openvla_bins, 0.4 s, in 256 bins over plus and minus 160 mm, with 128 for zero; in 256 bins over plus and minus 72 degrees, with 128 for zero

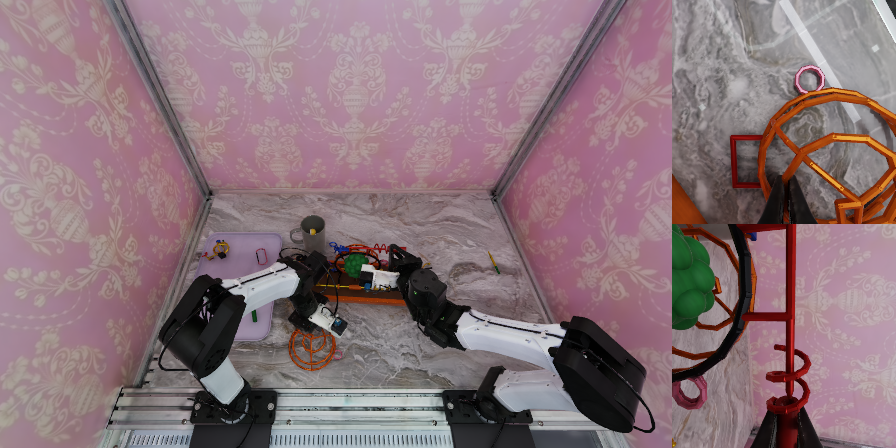R 150 70 796, -22 -66 72, 1 -74 -68, 14. L -49 283 842, 27 74 61, -56 64 -52, 5. Camera 882, 0 -63 -78

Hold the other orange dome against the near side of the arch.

128 128 128 128 128 128 0 128 119 117 128 128 128 0
